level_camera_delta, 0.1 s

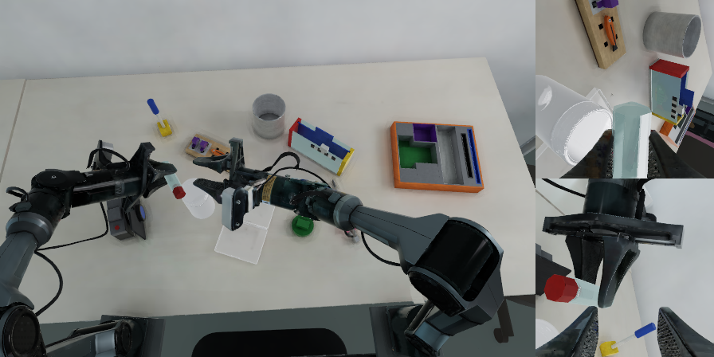R -133 623 276, -94 14 30, 9 -77 63, 41. L -215 677 298, 62 65 44, 47 -76 45, 22. Camera 860, -1 92 39, 100 1 0

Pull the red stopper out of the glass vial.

R500500500500500500501 L504488518497486487478
